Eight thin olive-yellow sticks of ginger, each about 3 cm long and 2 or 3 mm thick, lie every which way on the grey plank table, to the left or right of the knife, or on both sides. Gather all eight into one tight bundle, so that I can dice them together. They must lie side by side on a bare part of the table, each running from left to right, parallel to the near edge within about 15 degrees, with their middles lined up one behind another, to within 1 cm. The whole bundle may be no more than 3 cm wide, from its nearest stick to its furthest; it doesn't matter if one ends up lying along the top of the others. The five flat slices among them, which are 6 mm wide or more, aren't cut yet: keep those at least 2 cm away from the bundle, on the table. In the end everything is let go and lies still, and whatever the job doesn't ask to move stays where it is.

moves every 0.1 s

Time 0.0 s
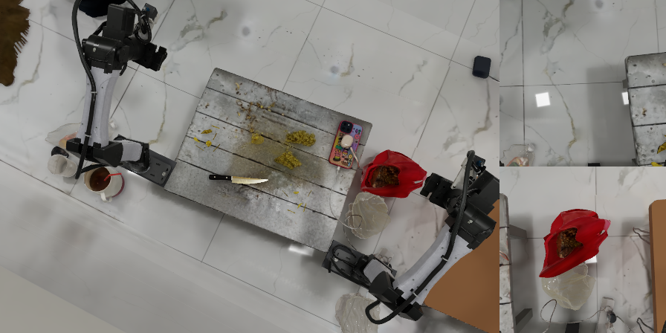C580 R628782292517587547590505457092 L430778381521588542590499456092

L508507490498501501491
L516515481496502502491
L526523468495503503481
L529525460495503503485
L530529458496501503478
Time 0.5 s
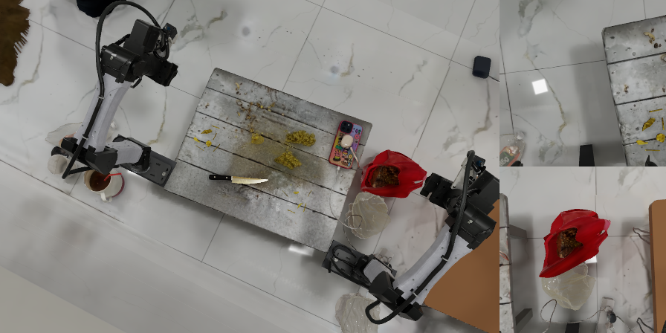C580 R628782292517587547590505457092 L439788369520593531585499447065

L530532460496500502485
L530537461495498502478
L530540462494498502485
L531545461494497502478
L531548461494497502485
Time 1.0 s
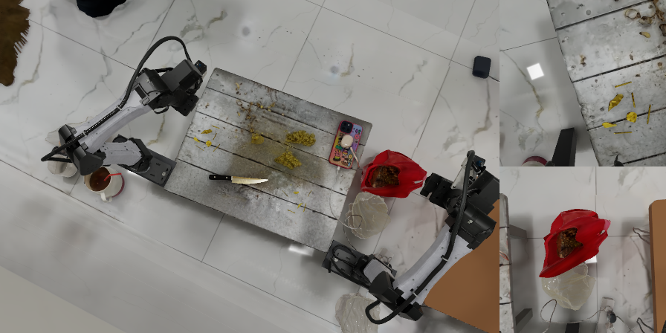C580 R628782292517587547590505457092 L454806351517596520580499440029

L531553460494498502482
L532558461493498502489
L532564459492498503494
L531566458491499503500
L524554465490499503500
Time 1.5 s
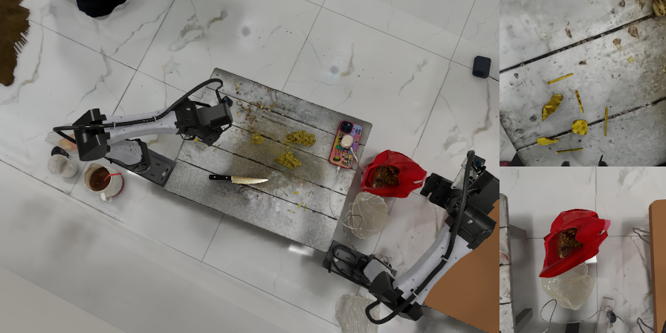C580 R628782292517587547590505457092 L468831335514598511576496436015

L517541471490500504500
L511534482491501502500
L506535489493501500500
L500525493495501501500
L499512495496501501500
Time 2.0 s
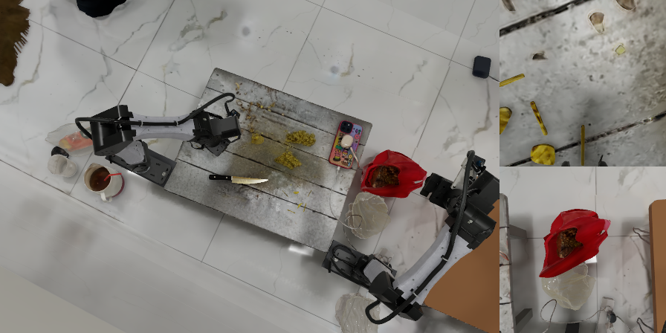C580 R628782292517587547590505457092 L471845330510599503576495435015

L502502497
L503501498
L503501498
L503501499
hold
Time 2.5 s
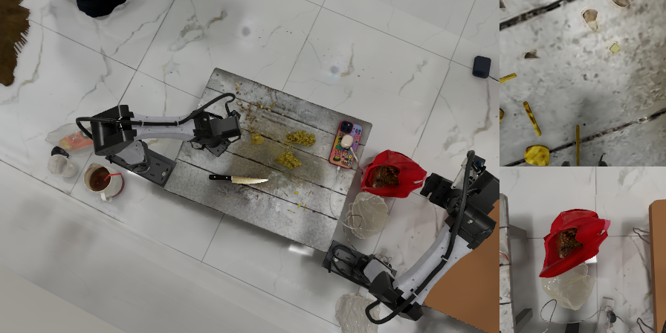C580 R628782292517587547590505457092 L472845330511599502576493435015

hold
hold
hold
hold
hold
L500504500500499504500
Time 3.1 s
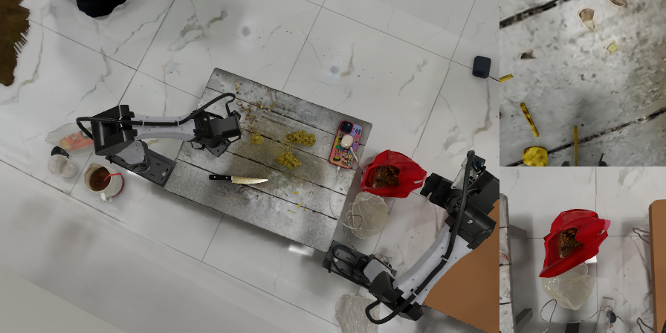C580 R628782292517587547590505457092 L472845330510599501575493435015

L500508499499499507500
L502505499499500506500
L507497500
L510491501
L510491501
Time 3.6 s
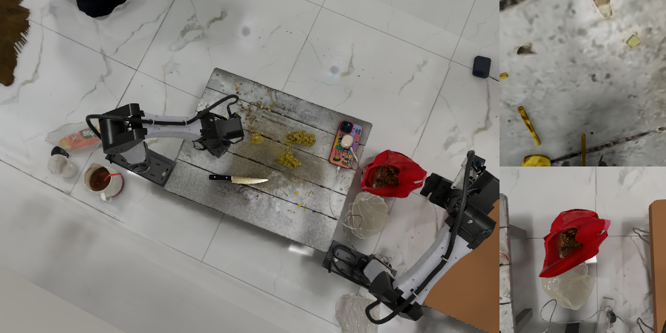C580 R628782292517587547590505457092 L470849329503600499576497435015

L509492501
L509492501
L506494500
L503496500
L501498500
